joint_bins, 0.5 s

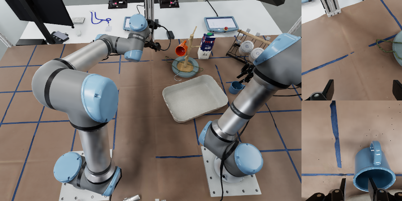R joints 45 -65 99 -101 -69 40, 515 -567 81, 0 51 -86, -100 -1 0, 38. L joints -108 -113 -90 -37 89 4, 668 12 233, 46 -16 -87, -39 -92 -4, 88. Camera -121 24 940, 51 0 -86, -4 -100 -2

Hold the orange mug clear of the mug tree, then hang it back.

128 128 128 128 128 128 109 109 100 129 203 129 133 255
